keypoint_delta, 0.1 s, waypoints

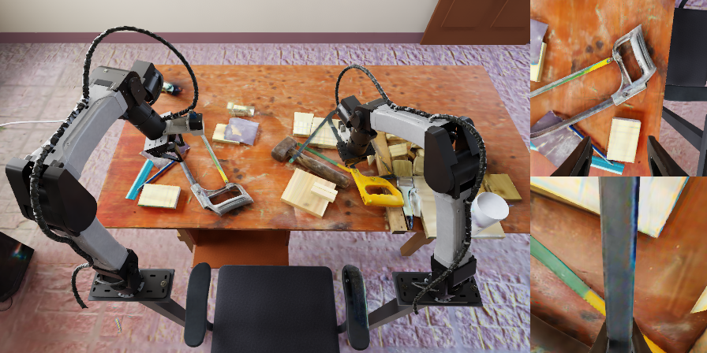R 261 830 570, 0 100 5, 98 -1 21, 15. L -227 645 485, 37 93 1, 7 -2 -100, 48. Camera 858, -1 85 53, 100 1 0

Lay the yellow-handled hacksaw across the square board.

R500485501513499504484500498 L501499500499502505499502496
